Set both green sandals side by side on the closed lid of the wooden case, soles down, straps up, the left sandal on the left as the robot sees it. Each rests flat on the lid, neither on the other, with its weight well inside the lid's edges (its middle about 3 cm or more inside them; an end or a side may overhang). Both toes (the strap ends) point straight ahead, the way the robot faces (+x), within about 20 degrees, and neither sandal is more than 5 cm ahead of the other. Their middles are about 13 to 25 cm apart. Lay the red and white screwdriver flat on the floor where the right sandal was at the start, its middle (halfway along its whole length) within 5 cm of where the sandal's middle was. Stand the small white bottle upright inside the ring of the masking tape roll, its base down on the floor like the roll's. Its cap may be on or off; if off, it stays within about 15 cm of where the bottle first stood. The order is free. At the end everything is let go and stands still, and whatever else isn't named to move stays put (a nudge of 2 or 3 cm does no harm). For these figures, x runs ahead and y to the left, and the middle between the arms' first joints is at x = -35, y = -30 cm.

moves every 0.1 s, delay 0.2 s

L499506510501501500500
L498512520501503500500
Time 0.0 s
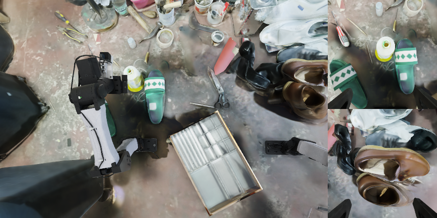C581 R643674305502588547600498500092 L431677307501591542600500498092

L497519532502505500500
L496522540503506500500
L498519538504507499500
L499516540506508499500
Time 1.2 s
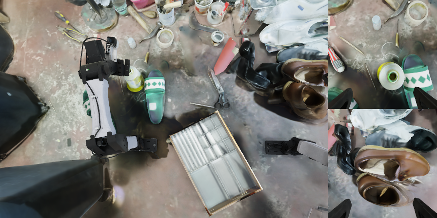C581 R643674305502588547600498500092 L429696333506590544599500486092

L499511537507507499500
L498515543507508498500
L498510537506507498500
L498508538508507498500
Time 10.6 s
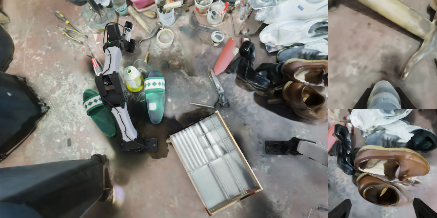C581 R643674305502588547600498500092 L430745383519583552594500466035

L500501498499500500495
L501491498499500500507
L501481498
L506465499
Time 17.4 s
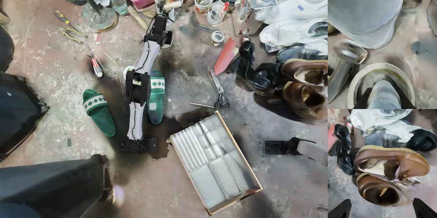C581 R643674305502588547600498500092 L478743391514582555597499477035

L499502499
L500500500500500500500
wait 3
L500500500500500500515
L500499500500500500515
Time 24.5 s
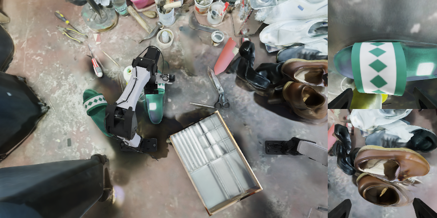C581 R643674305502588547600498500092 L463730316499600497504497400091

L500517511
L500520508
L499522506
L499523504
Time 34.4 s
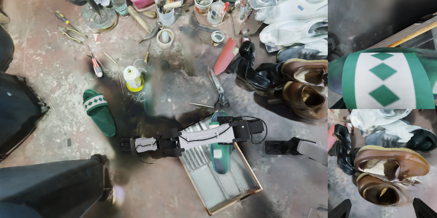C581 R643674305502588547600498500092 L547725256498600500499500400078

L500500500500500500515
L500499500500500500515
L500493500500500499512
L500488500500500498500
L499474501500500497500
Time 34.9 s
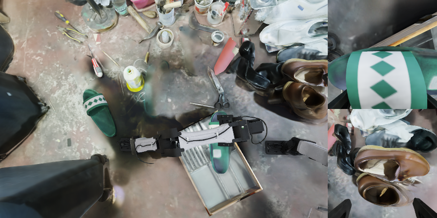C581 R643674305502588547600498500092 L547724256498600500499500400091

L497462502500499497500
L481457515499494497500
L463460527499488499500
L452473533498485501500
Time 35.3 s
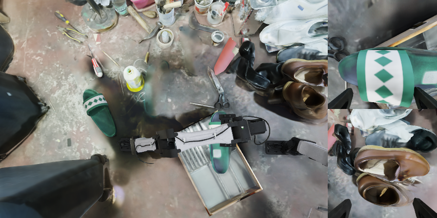C581 R643674305502588547600498500092 L549718257503600501499501400091

L453486535498484503500
L459498530497485504500
L474506518497490504500
L475507518497490503500
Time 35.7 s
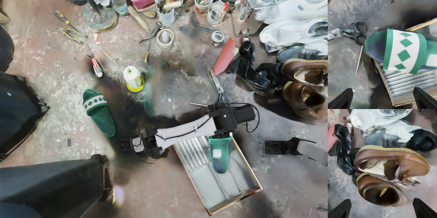C581 R643674305502588547600498500092 L536703268510599504514502401091

L473504521497489502500
L469501528498486501500
L478501523498489500500
L478502522498489500500
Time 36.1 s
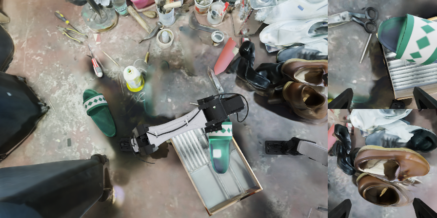C581 R643674305502588547600498500092 L527702274508600504524502403091

L477504523498489500500
L472504527497487500500
L479504523498490500500
L479504522498490499500
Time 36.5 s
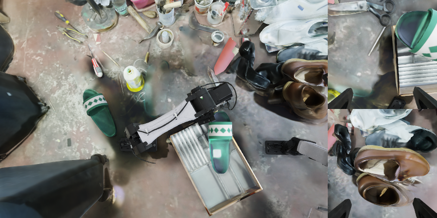C581 R643674305502588547600498500092 L520700281508600505534502406091

L477505522498490500500
L472505527497488500500
L478505523498491500500
L478506521498491500500
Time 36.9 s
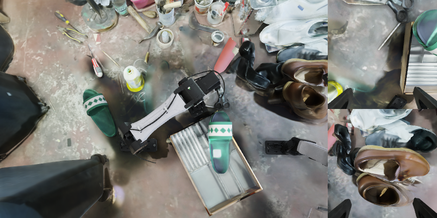C581 R643674305502588547600498500092 L511699289508599506546502411091

L476506521498491500500
L471505526498489499500
L477506522498492499500
L478507521498493499500
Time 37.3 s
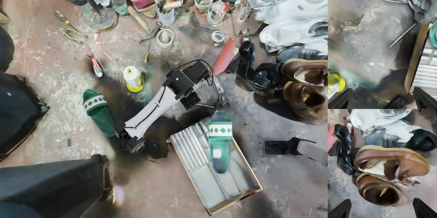C581 R643674305502588547600498500092 L503698297508599508557502418091

L477507522497493499500
L472507526497491499500
L477507522498493499500
L479507522498493499500
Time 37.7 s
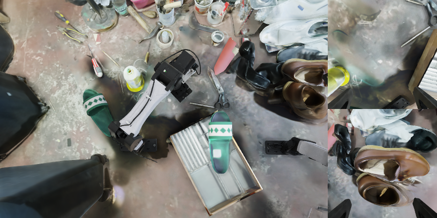C581 R643674305502588547600498500092 L492697305507599509569502427091

L478507524498493499500
L473507528498491499500
L479507525499493499500
L480509526498493499500
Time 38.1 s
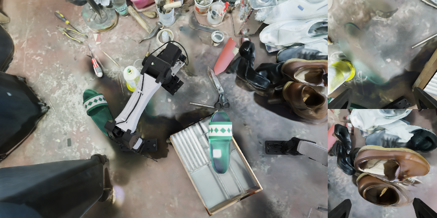C581 R643674305502588547600498500092 L483697312507599510577501436091

L478512527497493499500
L472513532497490499500
L477514526497492500500
L478514525497493499500
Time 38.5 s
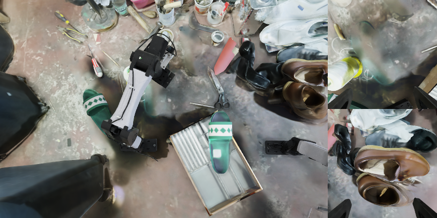C581 R643674305502588547600498500092 L475695317507599513583502444091

L476514526497492499500
L470514531497490499500
L475515526497492499500
L475517524496493499500
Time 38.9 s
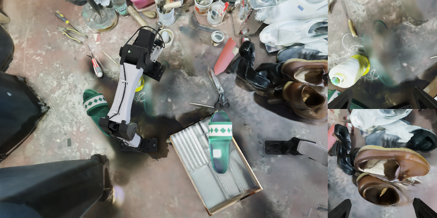C581 R643674305502588547600498500092 L464696325505599514590501456091

L473518524496492499500
L467518528497490499500
L473518523496492499500
L473519521497492499500
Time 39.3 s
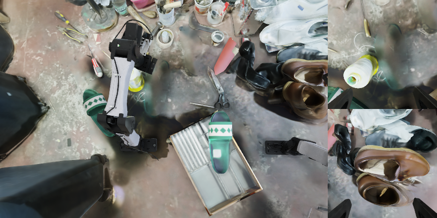C581 R643674305502588547600498500092 L455696331504599516594502467091

L471519522497491498500
L465521524497489498500
L471521521497491498500
L471523519496491498500
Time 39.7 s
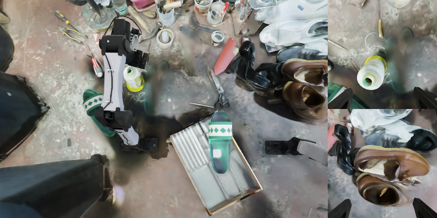C581 R643674305502588547600498500092 L445697336502599516597502477091

L469524519497490498500
L463525523497488498500
L469524518497490498500
L468526518498489498500
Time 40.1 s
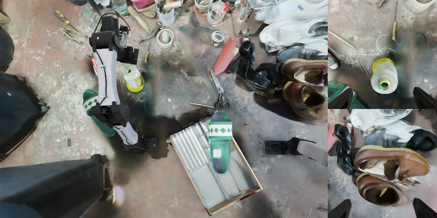C581 R643674305502588547600498500092 L436699339501599516599501485091

L467527516498489498500
L460529519498487498500
L467528519498490498500
L466530517499490498500
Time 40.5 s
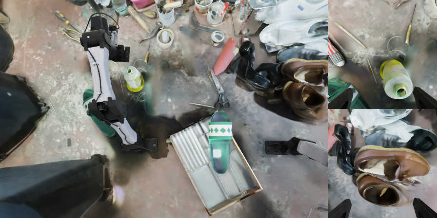C581 R643674305502588547600498500092 L424702342499599515600501498091

L465530515499490499500
L459532516500488499500
L466531515499490498500
L464534514499489499500
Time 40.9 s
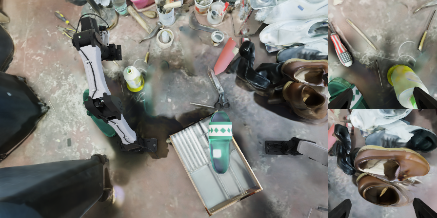C581 R643674305502588547600498500092 L415705344498599515600501507091

L463533513500490499500
L458535513500488499500
L464533511499490499500
L463536510499490499500
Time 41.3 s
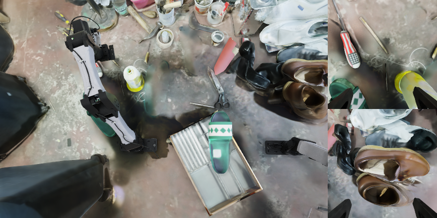C581 R643674305502588547600498500092 L404711345497599515598500519091

L464537509499491499500
L460538508500490500500
L465536508499491500500
L469537507499492500500
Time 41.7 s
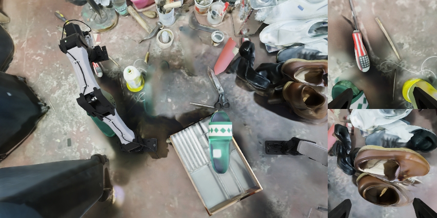C581 R643674305502588547600498500092 L395715345496599515596500528091

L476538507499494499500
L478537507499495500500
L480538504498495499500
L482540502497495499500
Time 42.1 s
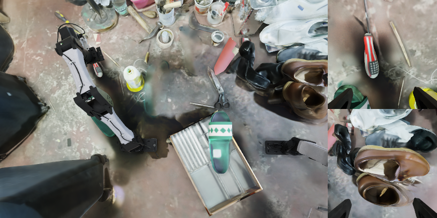C581 R643674305502588547600498500092 L386720346494599516594500535091

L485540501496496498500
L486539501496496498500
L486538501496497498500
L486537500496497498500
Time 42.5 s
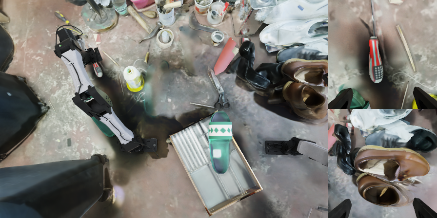C581 R643674305502588547600498500092 L383722346493598517592500538091

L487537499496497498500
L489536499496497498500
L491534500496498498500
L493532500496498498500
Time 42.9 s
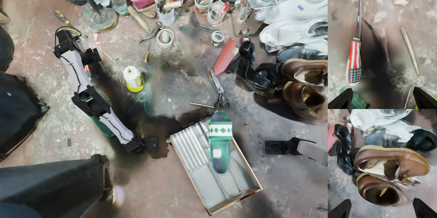C581 R643674305502588547600498500092 L381725346493598517592500540091

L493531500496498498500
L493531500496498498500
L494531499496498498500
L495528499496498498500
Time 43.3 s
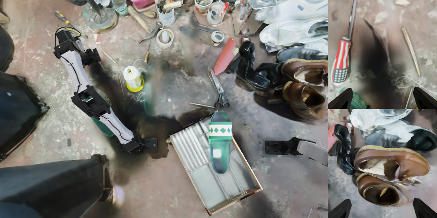C581 R643674305502588547600498500092 L380725347493598517592500540091

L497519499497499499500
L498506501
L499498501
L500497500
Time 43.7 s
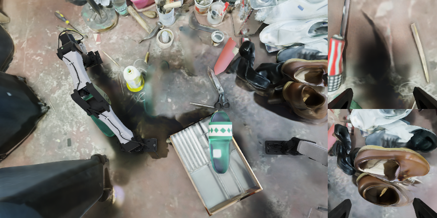C581 R643674305502588547600498500092 L379734346495599513591499542091

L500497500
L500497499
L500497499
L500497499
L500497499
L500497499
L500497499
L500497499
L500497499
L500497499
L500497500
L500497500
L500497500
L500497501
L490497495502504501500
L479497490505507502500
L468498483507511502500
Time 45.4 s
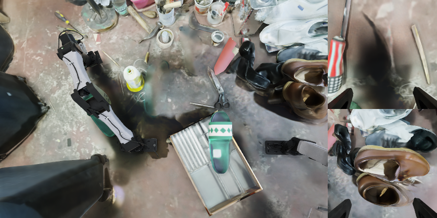C581 R643674305502588547600498500092 L379734346494599514591500542091

L461495483510514503500
L465491490512515503500
L473490498513516503500
L481491502512516502500
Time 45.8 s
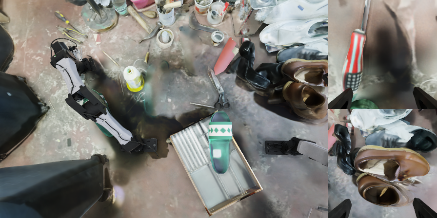C581 R643674305502588547600498500092 L368735338493599514593501537091

L486492504511515501500
L490493505510513500500
L491493504509511500500
L492494504509509500500
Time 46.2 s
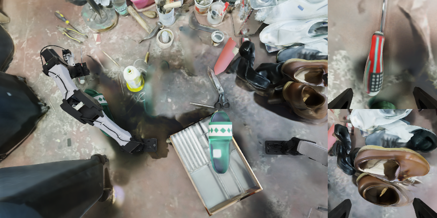C581 R643674305502588547600498500092 L360735335493597521596501528091

L494494505508509500500
L496495505508508499500
L496495505508508499500
L495495505508507499500
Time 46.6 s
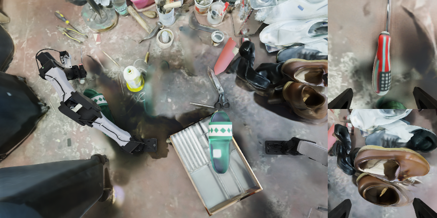C581 R643674305502588547600498500092 L356734333493597524598501522091

L497495506507506499500
L499495508506505499500
L501496509506505499500
L502496510506504499500
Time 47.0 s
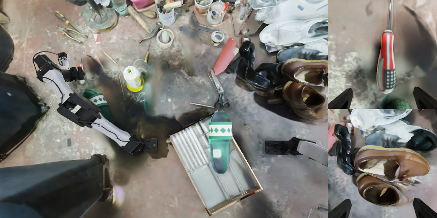C581 R643674305502588547600498500092 L354734332494596526598501519091

L502496510506504499500
L502496510506503499500
L501496508505503499500
L501497506504502500500
